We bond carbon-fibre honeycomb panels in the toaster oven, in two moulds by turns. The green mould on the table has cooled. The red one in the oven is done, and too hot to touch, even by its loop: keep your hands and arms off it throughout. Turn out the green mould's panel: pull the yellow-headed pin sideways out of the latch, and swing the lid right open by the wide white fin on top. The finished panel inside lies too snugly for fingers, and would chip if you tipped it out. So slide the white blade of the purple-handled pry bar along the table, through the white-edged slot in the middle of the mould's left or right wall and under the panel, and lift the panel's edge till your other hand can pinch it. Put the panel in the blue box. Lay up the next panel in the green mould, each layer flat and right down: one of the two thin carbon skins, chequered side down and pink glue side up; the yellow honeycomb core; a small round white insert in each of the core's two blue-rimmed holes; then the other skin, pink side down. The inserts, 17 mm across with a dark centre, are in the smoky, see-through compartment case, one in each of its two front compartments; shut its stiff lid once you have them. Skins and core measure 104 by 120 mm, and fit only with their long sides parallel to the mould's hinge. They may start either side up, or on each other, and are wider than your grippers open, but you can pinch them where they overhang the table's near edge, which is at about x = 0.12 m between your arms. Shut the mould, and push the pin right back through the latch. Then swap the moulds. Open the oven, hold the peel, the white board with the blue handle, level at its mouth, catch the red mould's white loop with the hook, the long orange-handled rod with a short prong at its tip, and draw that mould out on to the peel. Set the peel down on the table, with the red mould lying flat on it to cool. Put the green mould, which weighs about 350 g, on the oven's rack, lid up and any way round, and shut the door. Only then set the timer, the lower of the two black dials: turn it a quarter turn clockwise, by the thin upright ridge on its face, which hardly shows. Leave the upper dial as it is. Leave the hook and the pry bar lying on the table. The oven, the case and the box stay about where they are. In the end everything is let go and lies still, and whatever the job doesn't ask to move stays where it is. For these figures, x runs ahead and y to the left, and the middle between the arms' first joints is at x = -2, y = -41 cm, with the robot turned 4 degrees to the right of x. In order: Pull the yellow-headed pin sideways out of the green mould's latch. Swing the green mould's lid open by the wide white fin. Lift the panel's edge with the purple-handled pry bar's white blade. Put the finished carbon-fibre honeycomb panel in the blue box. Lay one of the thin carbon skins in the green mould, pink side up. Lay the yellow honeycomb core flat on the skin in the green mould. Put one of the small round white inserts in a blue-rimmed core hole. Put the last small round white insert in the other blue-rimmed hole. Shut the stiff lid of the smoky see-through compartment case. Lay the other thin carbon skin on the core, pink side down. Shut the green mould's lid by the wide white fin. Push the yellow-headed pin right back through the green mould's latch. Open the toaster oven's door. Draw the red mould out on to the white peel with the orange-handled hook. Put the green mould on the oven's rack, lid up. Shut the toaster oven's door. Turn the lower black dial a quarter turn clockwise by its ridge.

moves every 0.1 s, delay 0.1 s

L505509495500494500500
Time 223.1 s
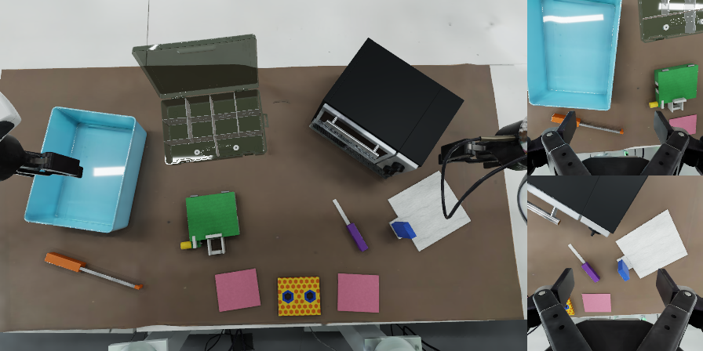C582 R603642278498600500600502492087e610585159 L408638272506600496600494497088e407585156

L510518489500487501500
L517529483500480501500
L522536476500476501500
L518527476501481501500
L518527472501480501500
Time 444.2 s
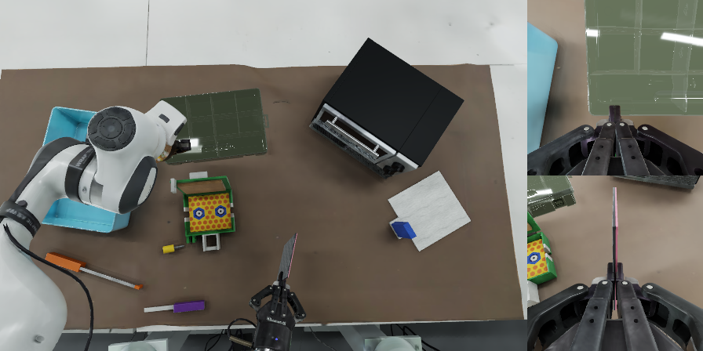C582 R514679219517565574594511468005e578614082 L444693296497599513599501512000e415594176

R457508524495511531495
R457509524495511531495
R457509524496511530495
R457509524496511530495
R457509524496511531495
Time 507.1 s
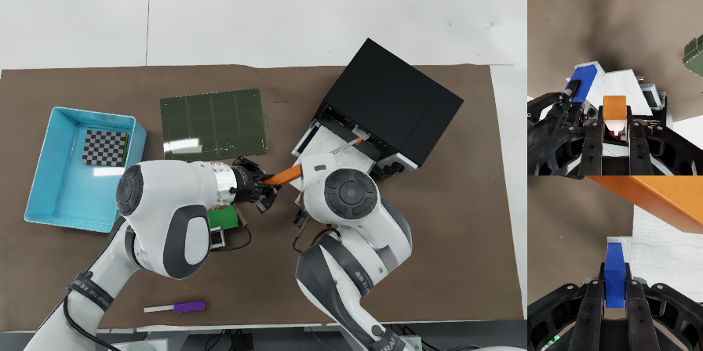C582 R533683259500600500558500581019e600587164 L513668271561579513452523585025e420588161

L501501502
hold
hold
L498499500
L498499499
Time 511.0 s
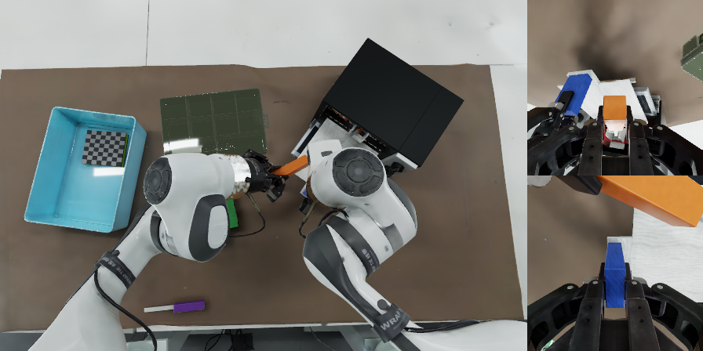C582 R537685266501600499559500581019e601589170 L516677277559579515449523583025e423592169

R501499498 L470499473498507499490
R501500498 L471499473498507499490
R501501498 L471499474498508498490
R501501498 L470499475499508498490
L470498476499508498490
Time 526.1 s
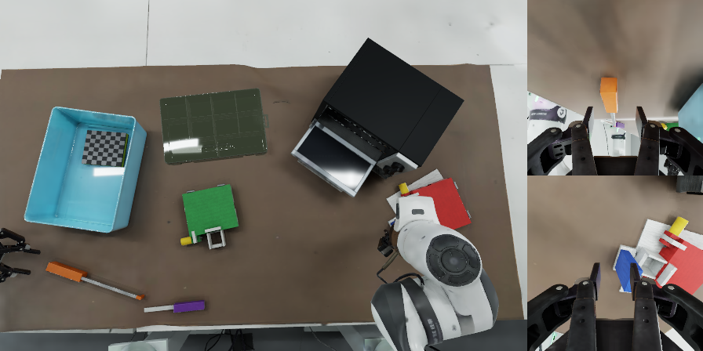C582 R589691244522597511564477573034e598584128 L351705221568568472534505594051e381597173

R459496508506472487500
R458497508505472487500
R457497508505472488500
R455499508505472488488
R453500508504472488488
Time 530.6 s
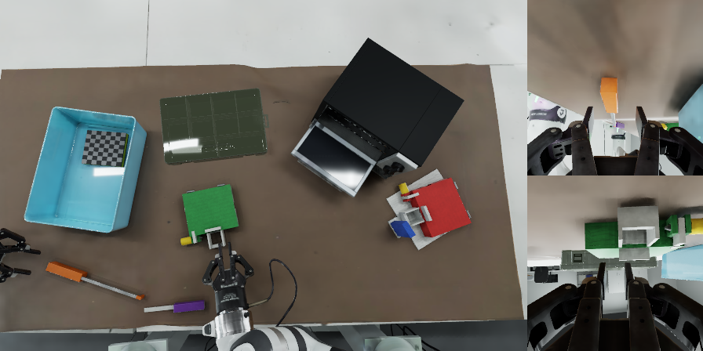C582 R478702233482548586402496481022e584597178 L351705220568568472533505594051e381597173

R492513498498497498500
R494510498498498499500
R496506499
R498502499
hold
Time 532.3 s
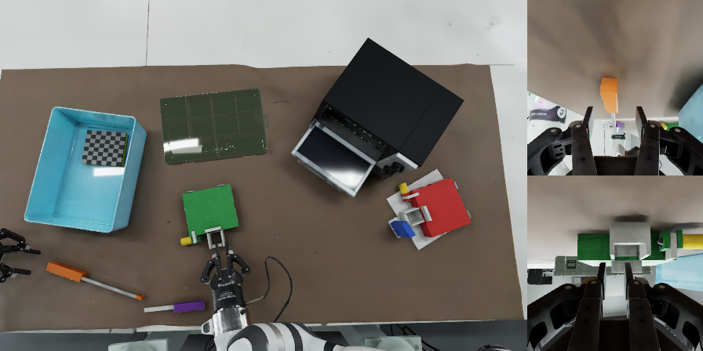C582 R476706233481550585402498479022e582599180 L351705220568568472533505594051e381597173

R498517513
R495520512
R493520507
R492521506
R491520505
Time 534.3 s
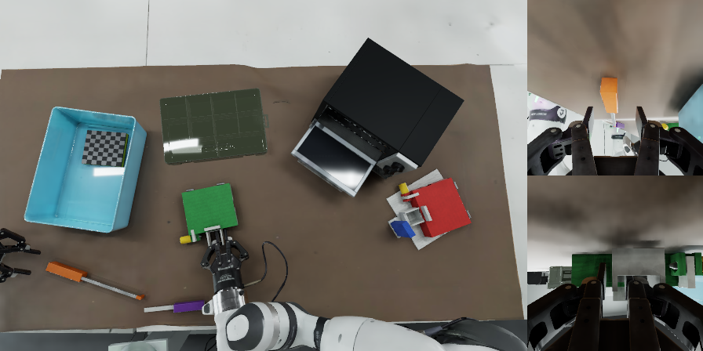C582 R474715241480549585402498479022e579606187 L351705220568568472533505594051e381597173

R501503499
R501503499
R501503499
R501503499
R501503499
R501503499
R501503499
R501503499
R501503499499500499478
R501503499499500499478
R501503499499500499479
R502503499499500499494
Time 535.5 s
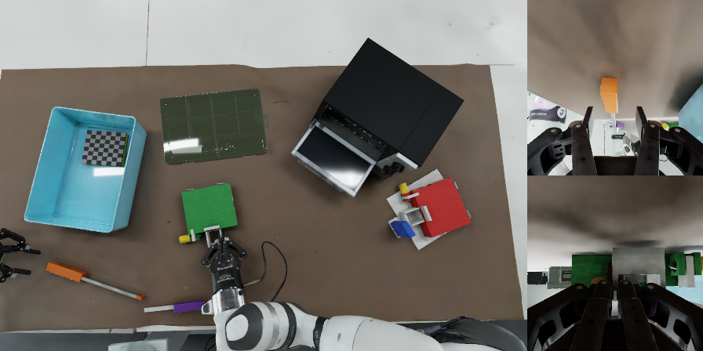C582 R474715241480549585402497479006e579607187 L351705220568568472533505594051e381597173

R502503499499500499494
R502503499499500499494
R502503499
R502503499
R502503499
R502503499
R502503499
R502503499
R502503499
R502503499
R502503499
R502503499
R502503499
R502503499
R502503499
R502503499
R502503499
R502503499
R502503499
R502500499
R502497499
R501488501
R501479502
R501476502
R500473502
R501474502
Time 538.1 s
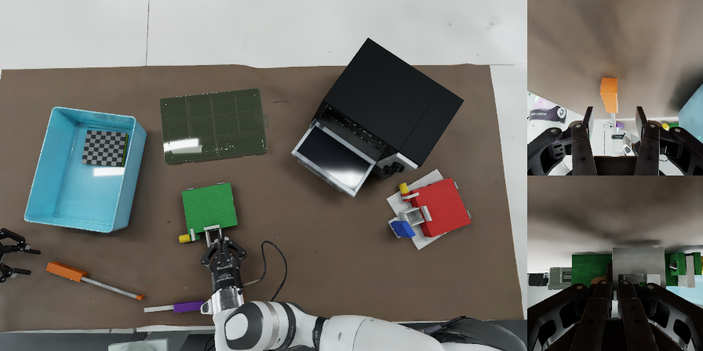C582 R474715241481550584402497480006e579607187 L351705220568568472533505594051e381597173

R501474501
R501475501
R502475500
R502475500
R502475500
R502475501
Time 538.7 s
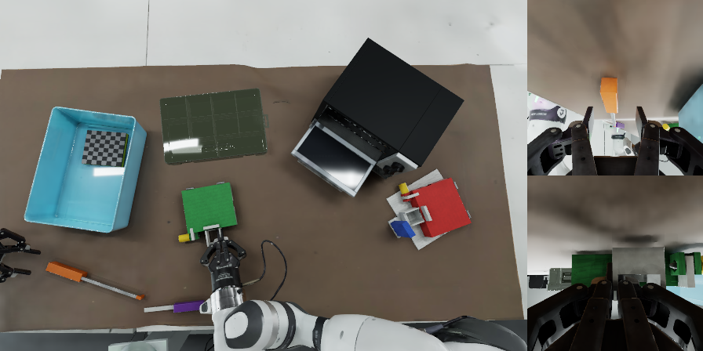C582 R474714241481552583402497480006e580606187 L351705220568568472533505594051e381597173

R502477502504500500494
R503481502504500500494
R503488501503500500494
R504495499
R503500499
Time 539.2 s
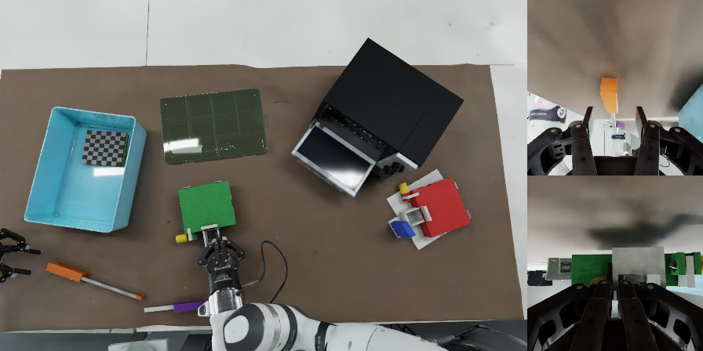C582 R473708242481550584402497479006e581603185 L351705220568568472533505594051e381597173

R502502500
R501503501
R500502502
R499501502
R499501501
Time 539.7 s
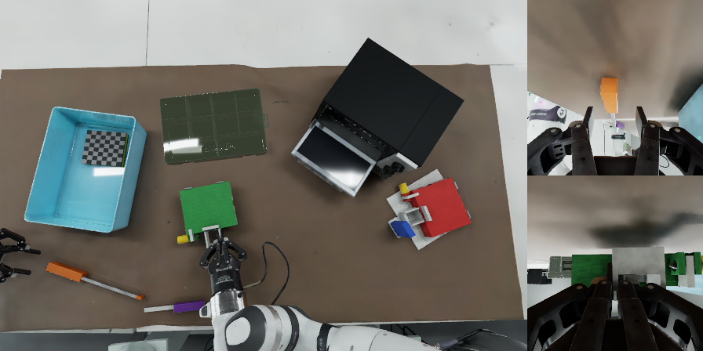C582 R474708241481550585402498479006e582602184 L351705220568568472533505594051e381597173

R498501501
R498501500
R498501500
R498501500
R498501500
R515491504500506501494
R532480508500512501494
R551467514500517500494
R564454517502520499494
R565453516503519499494
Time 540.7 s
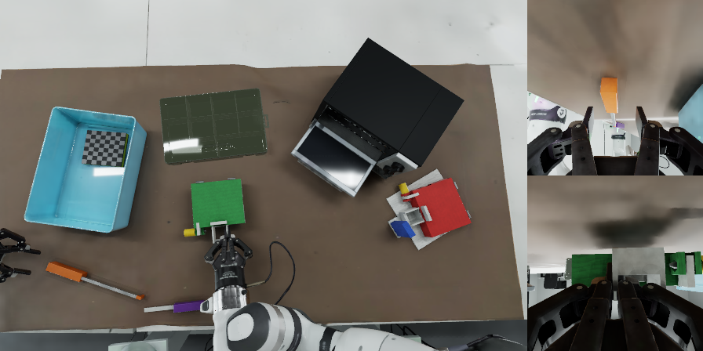C582 R484704245493553584400496494006e584599180 L351705220568568472533505594051e381597173

R562457513504517497494
R557464511504515497494
R543474507503510496494
R541478508502510496494
R542479510501511496494
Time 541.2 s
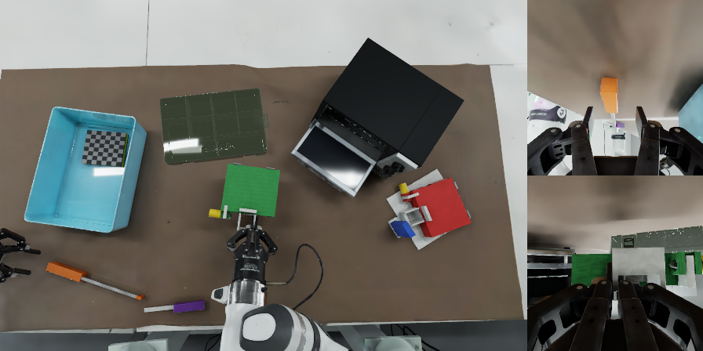C582 R500693251508552585401495513006e590591170 L351705221568568472533505594051e381597173

R546478512501513496494
R539480511501510496494
R541480511502510496494
R544482512501511495494
R549482513501513495494
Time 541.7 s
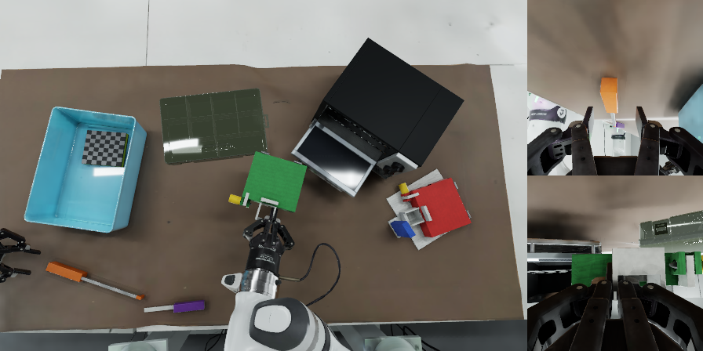C582 R513688256521553582404494528006e592588164 L351705221568568472533505594051e381597173

R542484511501511495494
R543487513501511495494
R545490513500511495494
R549492514500513495494
R542492512500511496494
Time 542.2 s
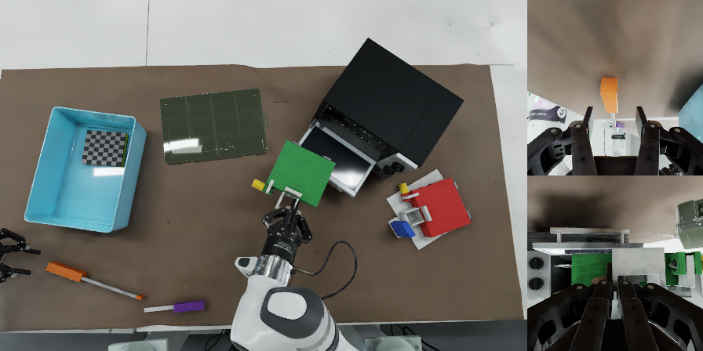C582 R529686262536553577411495545006e594587162 L351705221568568472533505594051e381597173

R538495511500509496494
R533496509500507496494
R530497507500506496494
R527498505500505497494
R524498503500504497494
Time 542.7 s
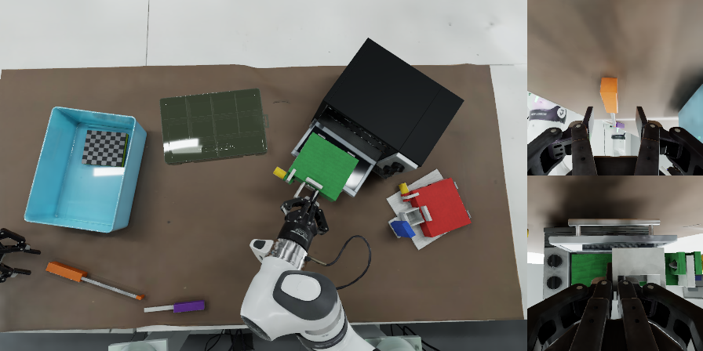C582 R539686266543552573415496553006e595587163 L351705221568568472533505594051e381597173

R521498502500503497494
R518498501500503497494
R517498500500502497494
R516498500500502497494
R515498500500502497494
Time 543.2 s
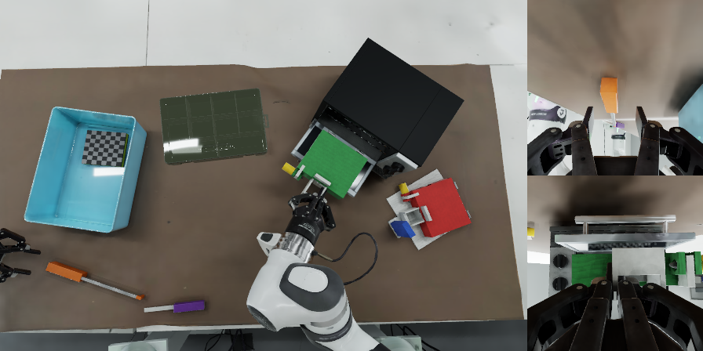C582 R544687268546553571417497556006e596587163 L351705221568568472533505594051e381597173

R514497500
R512497499
R510497498
R509497498
R508496497
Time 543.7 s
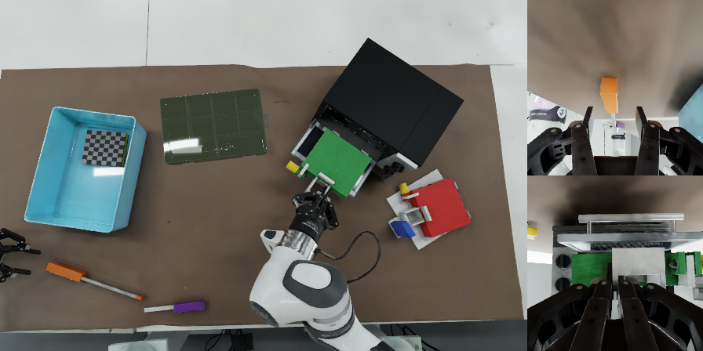C582 R546687269548553571418497557006e596587163 L351705221568568472533505594051e381597173

R507496498
R507496498
R507496498
R507496498
R505496498
R503496498
R501498499
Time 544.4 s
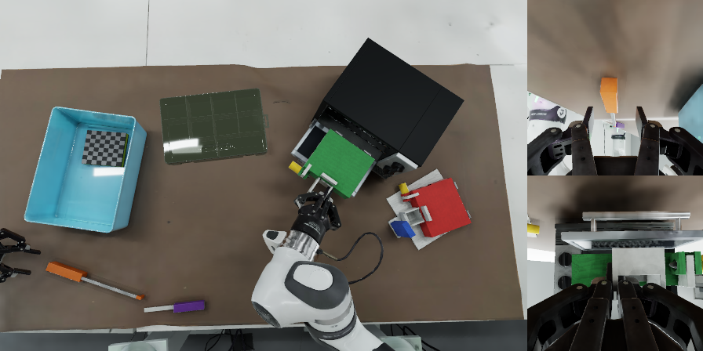C582 R548687269549551571418498558006e596587162 L351705221568568472533505594051e381597173

hold
hold
hold
hold
hold
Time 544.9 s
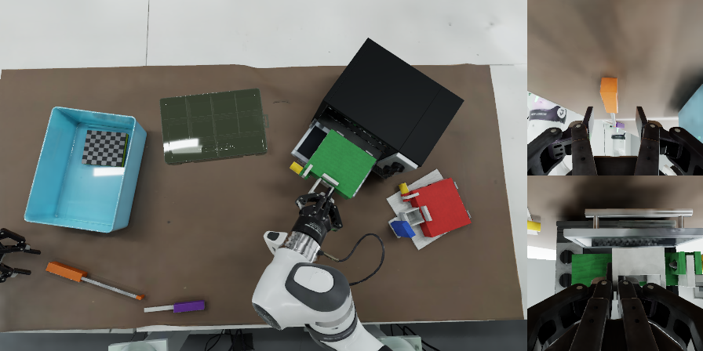C582 R548686268549551571418499557006e596587161 L351705221568568472533505594051e381597173

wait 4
R501501504
R503501507501500500494
R509502516
R515502525502501499494
R519502534
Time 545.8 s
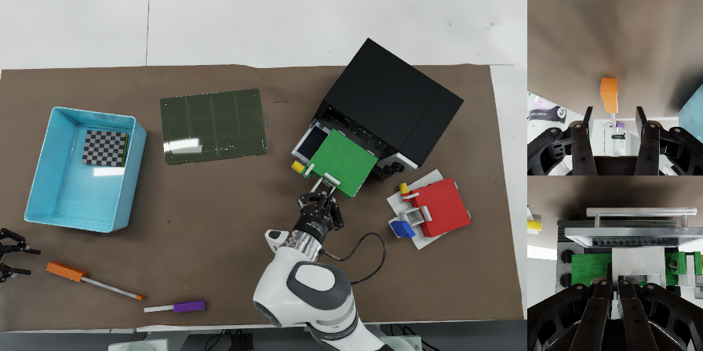C582 R551686270550550570419499559006e597587162 L351705221568568472533505594051e381597173

R520503540
R520506543
R519507544
R519508545
R518508544
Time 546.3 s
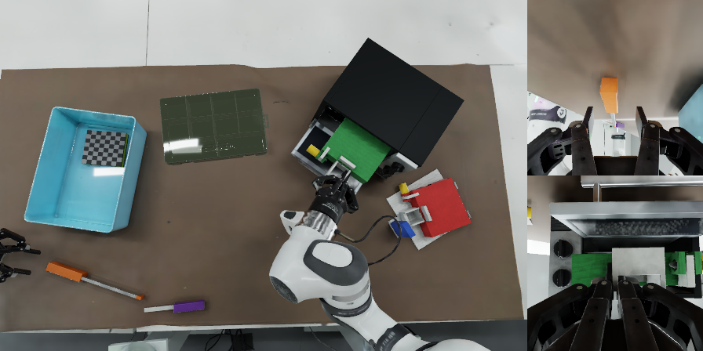C582 R561685282552549570420500560006e599588166 L351705221568568472533505594051e381597173

R518508544501497501494
R517508544501497501494
R518508544
R518508544
R518509544
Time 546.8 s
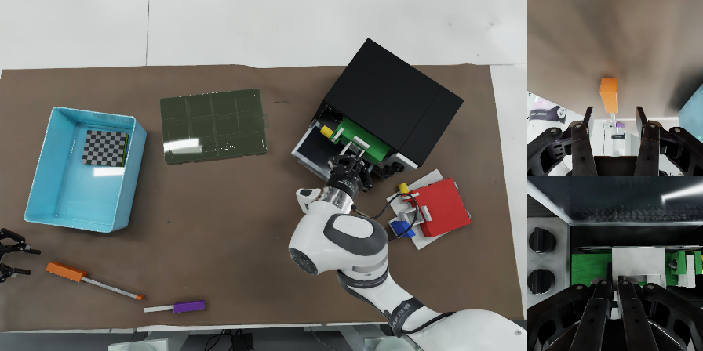C582 R571685295552548571420499560006e603590172 L351705221568568472533505594051e381597173

R516509541
R510510533
R506510529
R504510525
R503509523
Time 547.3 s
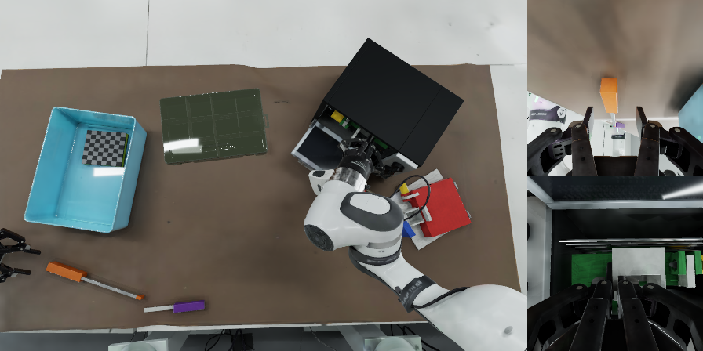C582 R577686304552549570420499560006e606592177 L351705221568568472533505594051e381597173

R503509522
R503509520
R502510519
R502510519
R501510518
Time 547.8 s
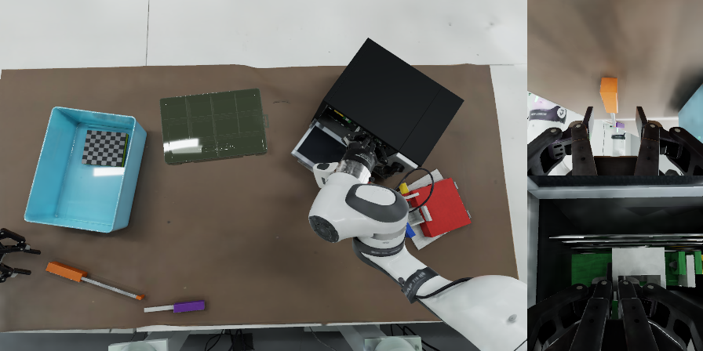C582 R579686308552549570420499560006e607593179 L351705221568568472533505594051e381597173

R500512517
R500513515
R498513513
R497511512
R496510511500498501516
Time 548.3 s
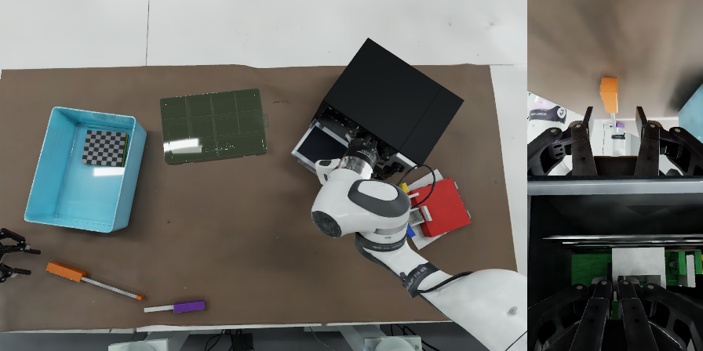C582 R581687310552549570420499560006e607594181 L351705221568568472533505594051e381597173

R496509511500498501516
R496509510500498501516
R497512507500498501506
R498514504
R499512502
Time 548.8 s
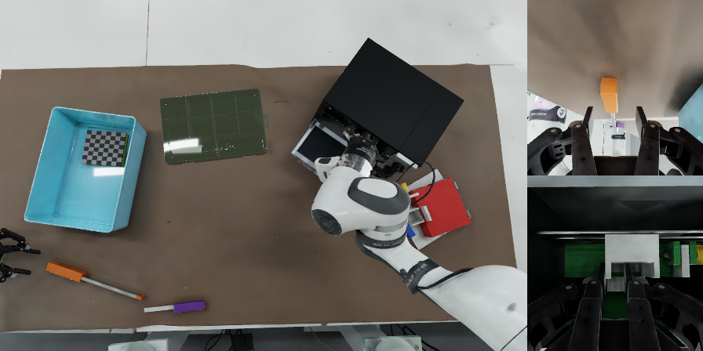C582 R580687312550547572418499558022e608595183 L351705221568568472533505594051e381597173

R500510500
R500507499
R500502499
hold
R500501498
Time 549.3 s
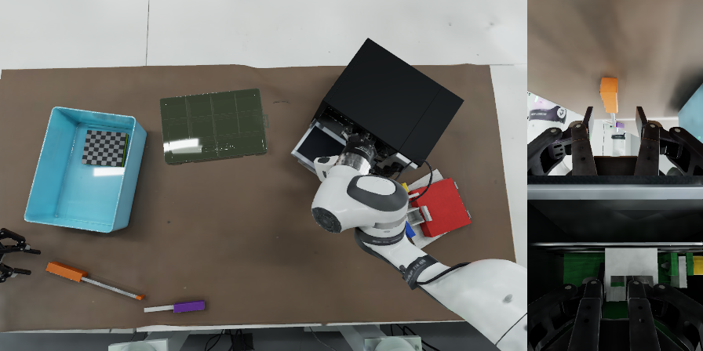C582 R580689313550548572418499557022e608596184 L351705221568568472533505594051e381597173

R500501498
R500501498
R500501498
R501501498
R501501498
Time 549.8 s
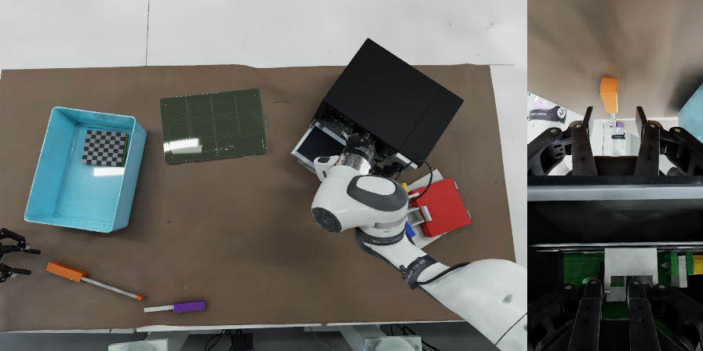C582 R579689313550549572418498558022e608596184 L351705221568568472533505594051e381597173

R501501498
R501501498
R501501498
R501501498
R501501498
R501501498
R501500498
R501500498
R501499498501500499500
R501497498502500498500
R501493498505500496500
R500490498508501493500
R500487497510501492500
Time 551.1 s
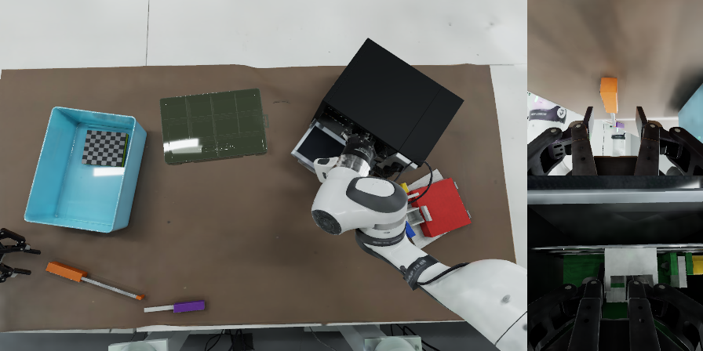C582 R579689313549547573418498557022e608596184 L351705221568568472533505594051e381597173

R500485497511502491500
R498487497508502493500
R497489498505501495500
R491487494503501497500
R487485488503501498500
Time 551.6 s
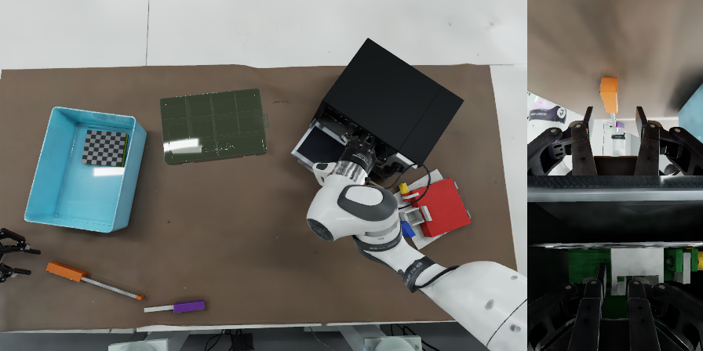C582 R580688312553537576418498557022e607596184 L351705221568568472533505594051e381597173

R480480478503501498500
R474476469502501498500
R468474461
R465474456
R469477460
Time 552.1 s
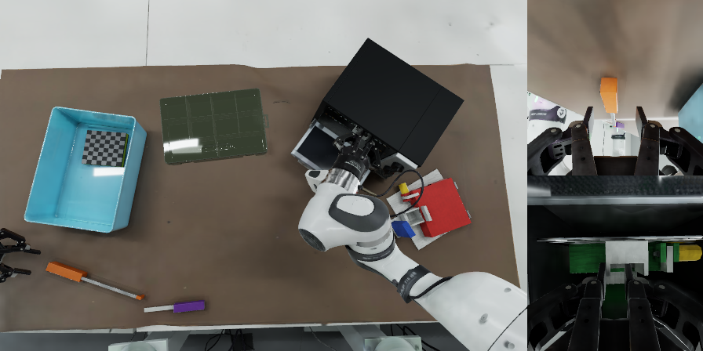C582 R572685305552537577417498556022e604594180 L351705221568568472533505594051e381597173

R467467455501503498500
R465456451501503498500
R465452451501503498500
R466451452501502497500
R470455454500502496500
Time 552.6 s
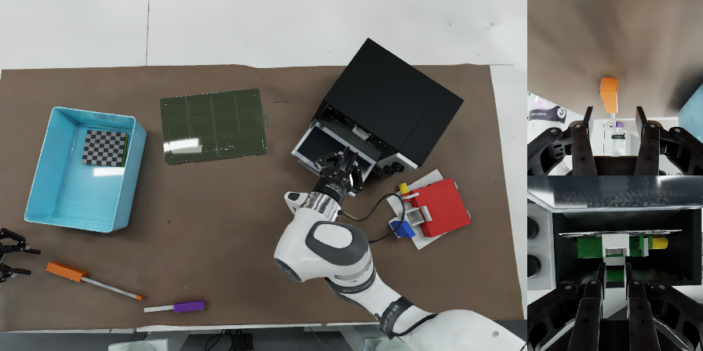C582 R559678290552538577418496557022e599590171 L351705221568568472533505594051e381597173

R480465465499502496500
R482486471499502496500
R482504475499502496500
R479519476498502497500
R478532481498502498500
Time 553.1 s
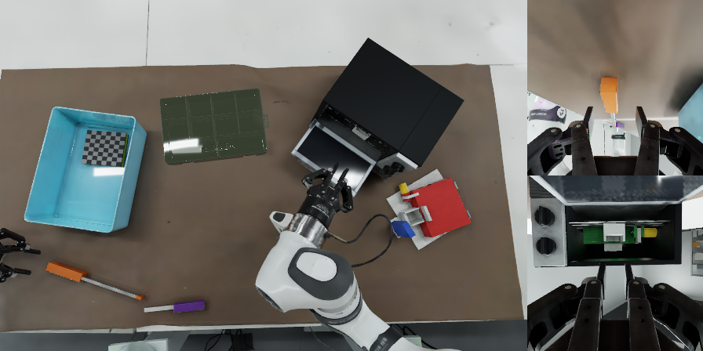C582 R552674281552537577418498557022e597588165 L351705221568568472533505594051e381597173

R479539487498502499500
R481543494
R484533499
R486534503
R486533505
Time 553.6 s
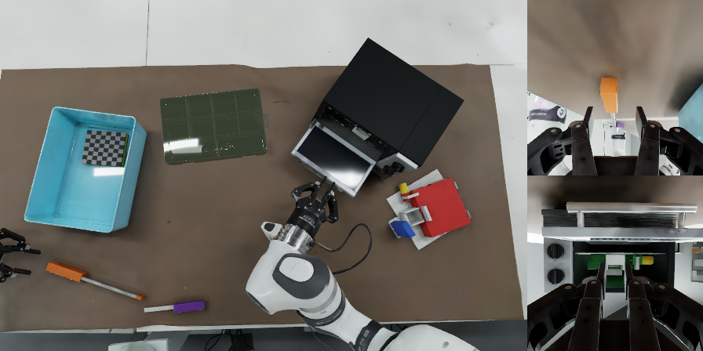C582 R548692275553539575418501557022e594593175 L351705221568568472533505594051e381597173

R486533507
R486528507
R486524507
R487518507
R488513507
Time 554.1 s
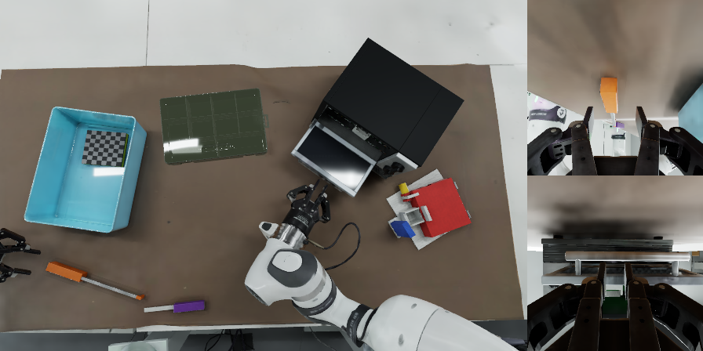C582 R546706275553539575418501557022e592599185 L351705221568568472533505594051e381597173

R488509506502502499500
R489506506502502499500
R489503506502502499500
R490502506502502499500e488509506
R490501507502502499500e488509506
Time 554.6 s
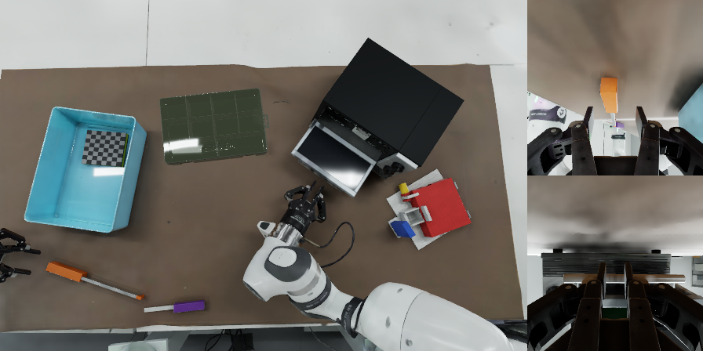C582 R546711275553540575418500558022e591603189 L351705221568568472533505594051e381597173

R490501506503501498500
R489500506
R490498506
R491495506
R492493506
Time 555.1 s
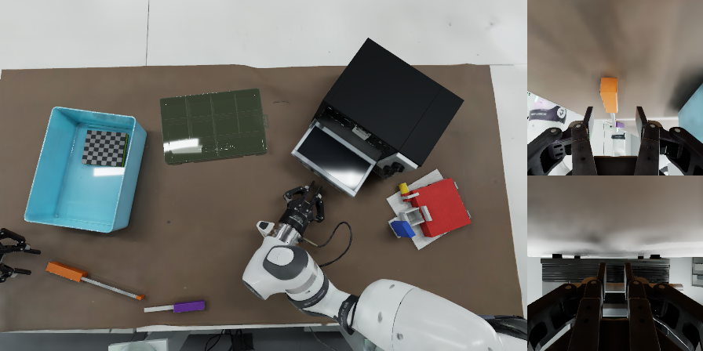C582 R545714275553540575418500558022e589604190 L351705221568568472533505594051e381597173

R492492506
R492493505
R494496503
R497499502
hold
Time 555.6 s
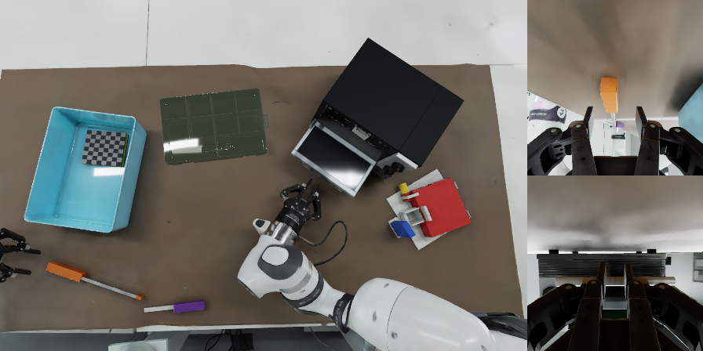C582 R543712276554537576419499558022e588605191 L351705221568568472533505594051e381597173

R502501500
R502500500
hold
hold
hold
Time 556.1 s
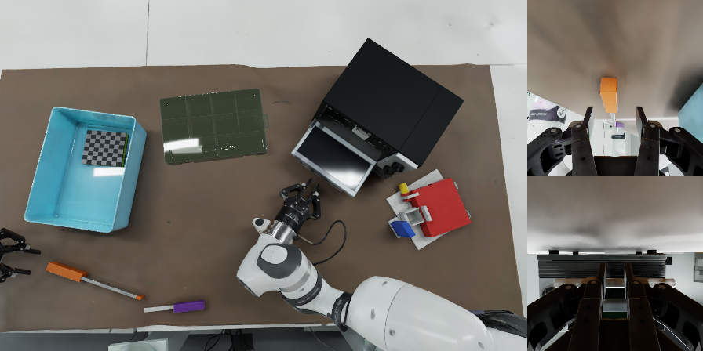C582 R543712277554537575419500559022e587606191 L351705221568568472533505594051e381597173

hold
hold
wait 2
R505500505
R510502511
R514505517
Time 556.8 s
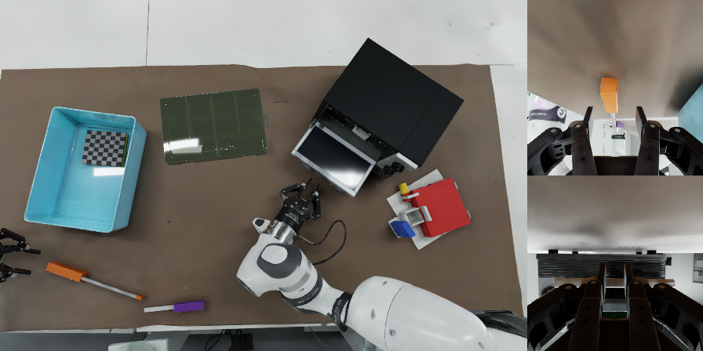C582 R543712277555537575419501559022e587606191 L351705221568568472533505594051e381597173

R516508522
R514510521
R510511518
R504510512
R500509508
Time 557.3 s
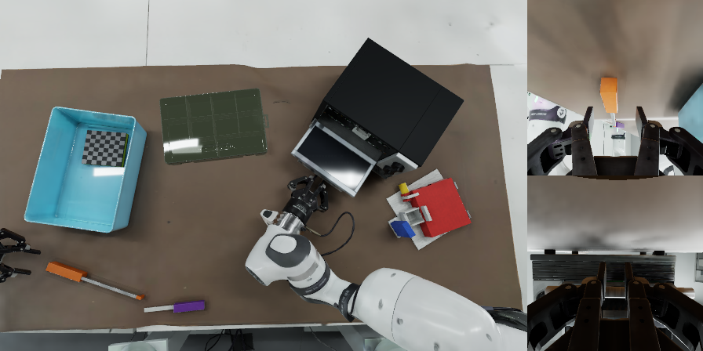C582 R549713283556536575419501559022e589606192 L351705221568568472533505594051e381597173

R498507505
R497506504
R498499505
R498493505500499501500
R499485505501499500500
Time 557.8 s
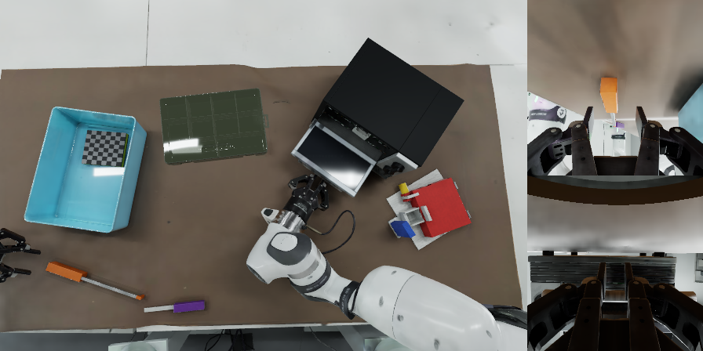C582 R549714284555536575419501559022e590607193 L351705221568568472533505594051e381597173

R500478504502499499500
R502467505503500499500
R503456506505500498500
R507448509506500497500
R512445510506500496500
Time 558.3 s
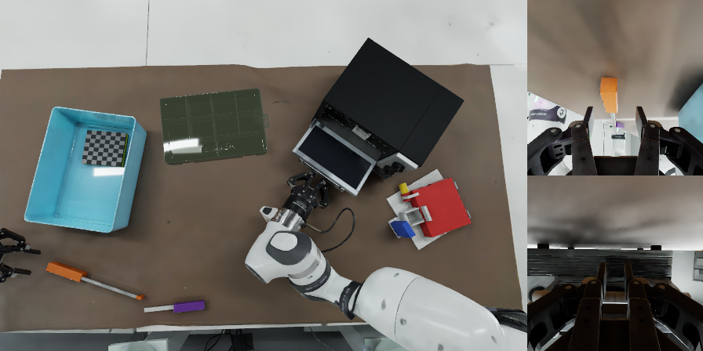C582 R548708286555534576419501558022e590605191 L351705221568568472533505594051e381597173

R516446513506501496500
R519449514506501496500
R522454516506501497500
R522458519506500497500
R523462522506500496500
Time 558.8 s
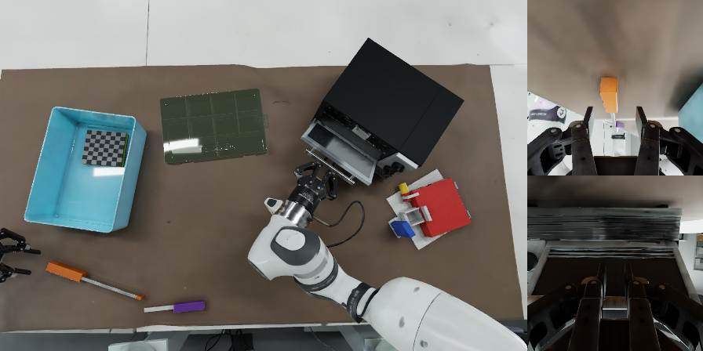C582 R553693292557527578419500559022e592600187 L351705221568568472533505594051e381597173

R524465524505500496500
R522471524505499497500
R520476522504499498500
R515482516503499498500
R513485513
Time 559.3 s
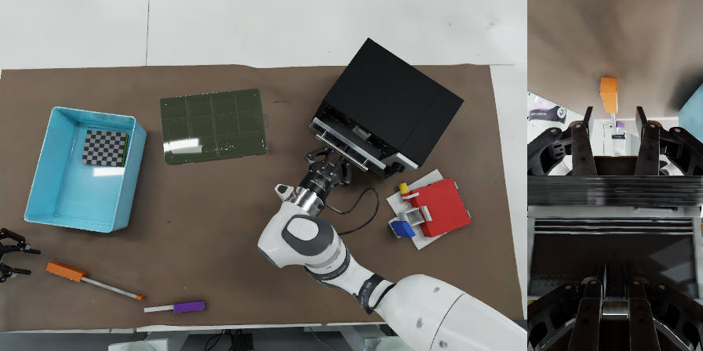C582 R559685299558522579420500559022e595599186 L351705221568568472533505594051e381597173

R510487510
R508488509502499499500
R508488509
R509489509
R509490509502499499500
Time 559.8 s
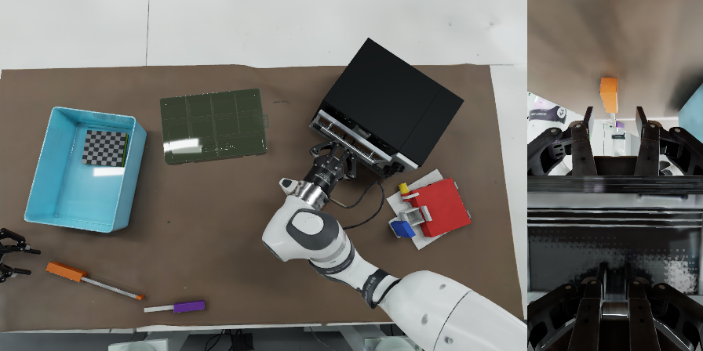C582 R562683303558520579420501560022e596599186 L351705221568568472533505594051e381597173

R508491508
R508492508
R507493508
R506494506
R505494505
